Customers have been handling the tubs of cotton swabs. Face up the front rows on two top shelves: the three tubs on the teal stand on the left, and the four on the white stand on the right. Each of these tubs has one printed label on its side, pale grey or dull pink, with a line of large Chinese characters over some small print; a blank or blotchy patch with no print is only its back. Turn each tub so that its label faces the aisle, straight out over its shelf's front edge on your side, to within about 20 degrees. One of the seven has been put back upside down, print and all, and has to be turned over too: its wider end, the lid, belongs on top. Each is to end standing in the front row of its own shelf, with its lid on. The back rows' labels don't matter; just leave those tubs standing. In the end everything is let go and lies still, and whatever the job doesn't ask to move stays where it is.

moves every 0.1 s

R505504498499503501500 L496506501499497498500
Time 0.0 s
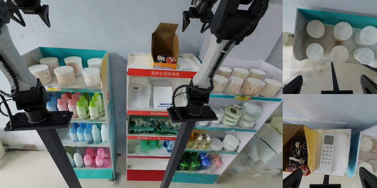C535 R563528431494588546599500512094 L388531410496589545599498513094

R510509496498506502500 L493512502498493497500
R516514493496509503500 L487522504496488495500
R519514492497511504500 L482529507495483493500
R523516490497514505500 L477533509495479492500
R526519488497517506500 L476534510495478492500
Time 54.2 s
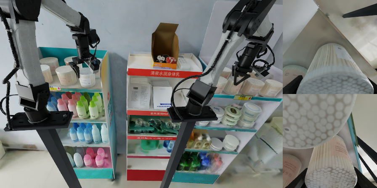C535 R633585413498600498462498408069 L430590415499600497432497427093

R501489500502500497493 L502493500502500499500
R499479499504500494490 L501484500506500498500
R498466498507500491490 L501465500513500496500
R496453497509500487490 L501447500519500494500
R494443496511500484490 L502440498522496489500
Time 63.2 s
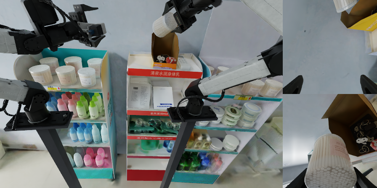C535 R525518405458552574559578479069 L460521398566486574517599504093

R451487507510496527490
R450485506508495529490
R452484505507495529490
R450482503506493530490
R446483500505491530490
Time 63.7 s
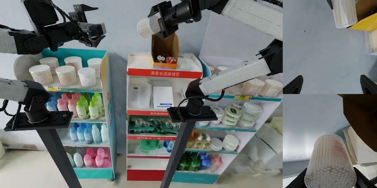C535 R509522407444539573544589486069 L460521398566486574517599504093

R445485498504489530490
R446485497503489528490
R451483495503489527490
R457479494503490526490
R465478493503491524490
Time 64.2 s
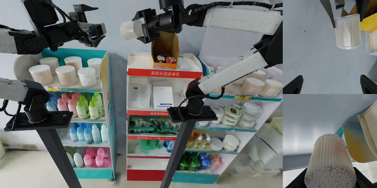C535 R493526408432530567531594489069 L460521398566486574517599504093

R473476493503493522490
R477478493503493520490
R479481493502494518490
R481484493502494516490
R483484493502494515490
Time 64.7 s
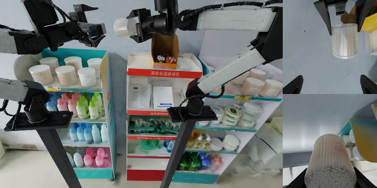C535 R486525408428523565522597491069 L460521398566486574517599504093

R485485492502494514490
R485485492502494514490
R485486492501494514490
R487486492501495513490
R491486491502495512490
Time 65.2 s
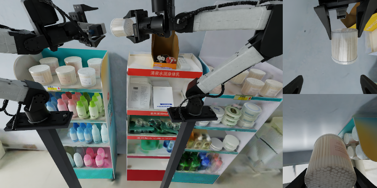C535 R483525408426520564519598491069 L460521398566486574517599504093

R493485491502496511490
R494485492502496511490
R495485492502496510490
R495485492502496510490
R496485493502497510490
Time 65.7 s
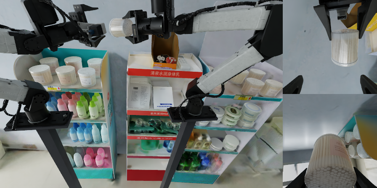C535 R482526407424519562517598491069 L460521398566486574517599504093

R497484495502498509490
R499483498502499508490
R501485499502499506490
R502489500501500504490
R502494500
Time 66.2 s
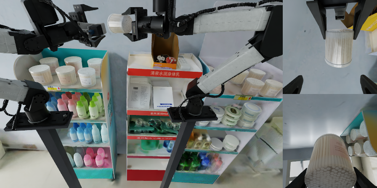C535 R481522406422513561510599493069 L460521398566486574517599504093

hold
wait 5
L513502506497502503500
L527504512494504506500
L527501512495504505500
L527498515495503505500
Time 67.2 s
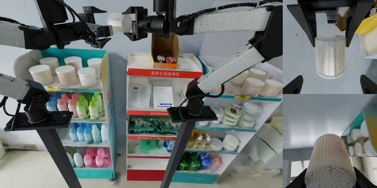C535 R481521406421512561509599493069 L467525402569495572510599497093

L523495515497502503500
L518487511499502501500
L516488512499501501500
L514490511
L514491511500500501500
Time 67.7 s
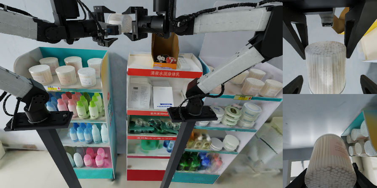C535 R481521406421512561509599493069 L474525407570501572506600493093

L510492508
L508489506
L507488507501500499500
L508490508
L507491507
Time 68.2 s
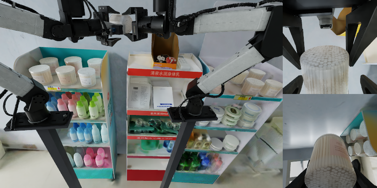C535 R481522406422513561510599492069 L477525409570503571504600492093

L506491507501500499500
L507490507
L506488506
L504489505501500499500
L503488504
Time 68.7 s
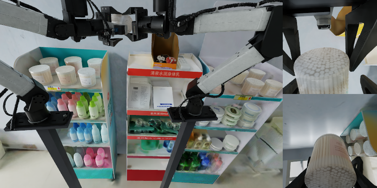C535 R481522406422513561510599492069 L478526410570505571503600491093

L502489503502500498493
L502492503501500499493
L502494503501500499486
L502493503501500499486
L501495502501500499486
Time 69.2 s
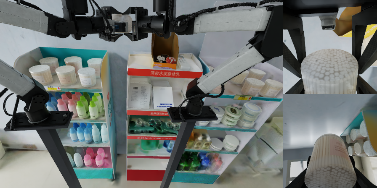C535 R481522406422513561510599492069 L479523411570503571504600492074

L500499501500500500486
L499499501500500500486
L500500501500500500493
L500500500500500500493
L501500500500500500493
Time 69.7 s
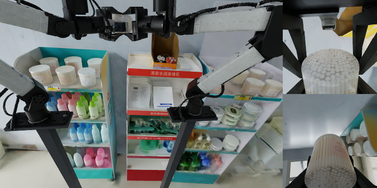C535 R481522406422513561510599492069 L479523411570503571504600492073

hold
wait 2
R499500500501500501526
R499500500501500501526
R499501500500500500518
R500505500 L498494499
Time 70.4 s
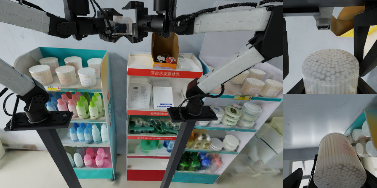C535 R481520406422511561508599493093 L479525412570505571503600491073

R500505500 L498494498
R500505500 L498494498
R506505495500499500500 L498494498
R512504489501498501500 L498494499
R521503481502496504500 L498494498
R526503477502495505500 L499494498
R521504481502496504500 L499495499
R516507484501497502500 L499497499
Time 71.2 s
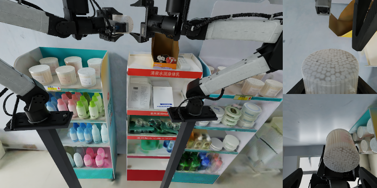C535 R489516400419501559499600497093 L479524411570504571503600491073

R511514486501497500500 L499498500
R508516490 L499498500
R509515497506503494500 L499499500492500491490
R509514503511508489500 L500499500484500482490
R509516505514511485500 L501499499472500470490
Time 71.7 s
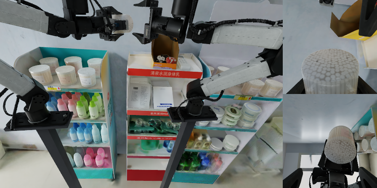C535 R492516397419498559500600503093 L479523411570503571512598484073

R511516508515514484500 L501500499464500462490
R511516508514513485500 L500500500464500463490
R512516509514514484500 L500499500462500460490
R513514509514514484500 L500499500460500459490
R512513508513513485500 L501499499462500460490
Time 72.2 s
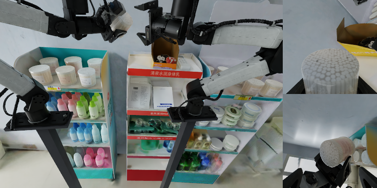C535 R495517399427498568515597518093 L479523411570503571550569448073

R510513507524510474500 L501500500457499455490
R507514506534508462500 L501499499451499449490
R505514504545506450500 L500500500446499444490
R503513502552505443500 L499499501444499441490
R502513501556504438500 L499499501442499440490
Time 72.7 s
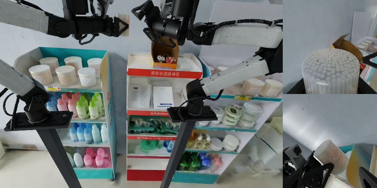C535 R497517400431498572549572549093 L479523411570503571571502430073

R502513501558504436500 L500500500442499440490
R502514501559504435500 L501499500442500439490
R502514501559504434500 L501500499442500439490
R502514501559504434500 L500500500442499439490
R502513501559504434500 L500500500442499439490
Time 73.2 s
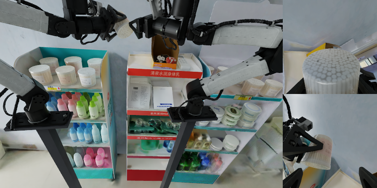C535 R497517400431497572570470565093 L479523411570503572536412468073

R502513501559504434500 L500500500451500449490
R502513501559504434500 L500499500461500459490
R502513501555504438500 L500500500475500474490
R502513501551504443500 L501500499485500484490
R502514501535503459500 L500500500492500492490
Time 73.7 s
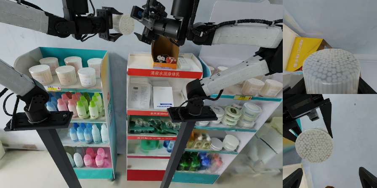C535 R497517400431497572524405519093 L479523411569503572499400506073

R501514501521502474500 L500500500496500495490
R501514501510502485500 L500500500498500497490
R501514501505501490500
R501513501502501493500
R501513500501501495500
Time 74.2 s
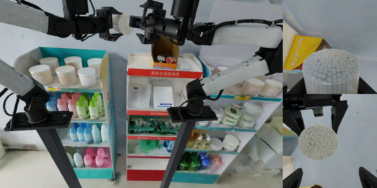C535 R497517400431497572509401505093 L479523411569503572496400509073

R501513500500501496500
R501510500500501497500
R501504500
hold
hold
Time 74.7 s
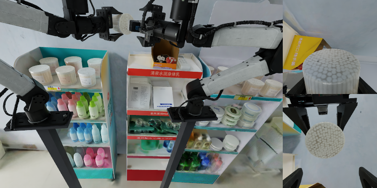C535 R497520400431499573507400504093 L479523411569503572495400509073

hold
R500502499
hold
L500502500
R500502500 L500502500
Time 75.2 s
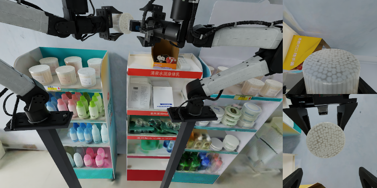C535 R497520400431498573507400504093 L479522411570502572495400508073

R500502500 L500502500
L500502500
L500502500
L500502500
R498501511499504498500 L500502500
R497502521498508497500 L500502500
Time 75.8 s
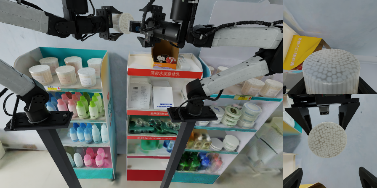C535 R497521401432500573505400505093 L479522411570502572495400508073

R494501528498510495500 L500502500
R491498530498510495500 L500502500
R488490525498507497500 L500502500
R486486521499505499500 L500502500
R484484510499501501500
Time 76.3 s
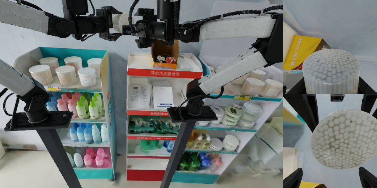C535 R493525410441510580494400508093 L479522411569502572495400508073

R482485501500498502500
R481486492500495503500
R480486489500494503500
R482484489500494504500
R482485489500494504500
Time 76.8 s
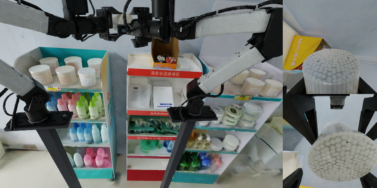C535 R489525409440511579493401508093 L479523411569502572495400508073

R482487489500493503500
R483488489500493503500
R483488489500493502500
R482489489500493502500
R483489490500493502500
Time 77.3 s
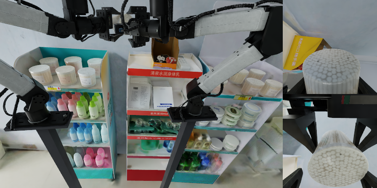C535 R486524406437511577493401508093 L479523411570503572496400508073

R484489491500494502500
R487489493500495502500
R488489494500495502500
R490489496500496502493
R491489497500496502493
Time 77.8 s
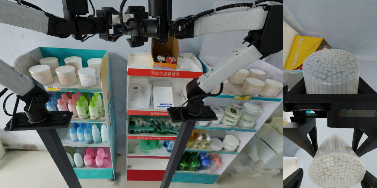C535 R484524405435511575492401508090 L479523411570503572496400508073

R491490497500496502486
R491492497500496502486
R492494497500497501486
R494497498500498501486
R494497498500498501493
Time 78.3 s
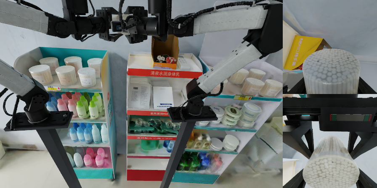C535 R483522405434510575493401508077 L479523411569503572496400508073

R495497497500498501493
R496498497500498501493
R496498497
R496498497
R496498497
R497498497
R497499497
R497499497
R497499497
R497498497
R497498497
R497499497
R497499497
R497499497
R497499497 L501500500500500500522
R497499497 L501500500500500500522
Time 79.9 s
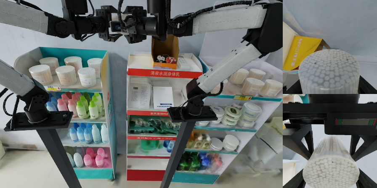C535 R481523403432511572492401508077 L479522411569502572494400508086

R499498499 L501500500500500501515
R509494507500504502490 L501504500
R510494509501505502490 L501504500
R510494508501505502490 L501504500
R510494507501505502490 L495504494500500501500
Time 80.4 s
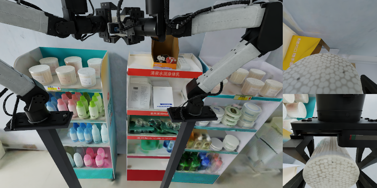C535 R479523402429512570491401508077 L479522411569501572494400508094

R509494507501505502490 L488504487501500500500
R508495506500504502490 L477504477503501498500
R507497506500504501490 L468506469504500497500
R505499505500504500490 L472508473503500497500
R510500503499504499490 L473510474504500497500
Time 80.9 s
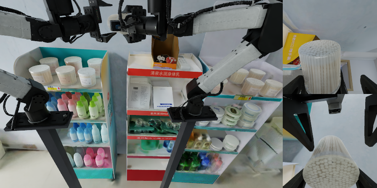C535 R481521403431510572494400508077 L472518403570492571487401502094

R515499502497504499490 L473516474503500497500
R528496502494505497490 L474520476503500498500
R538495502492507495490 L478516479503500498500
R536495502492507495490 L486517487
R539498502491508493490 L493520494
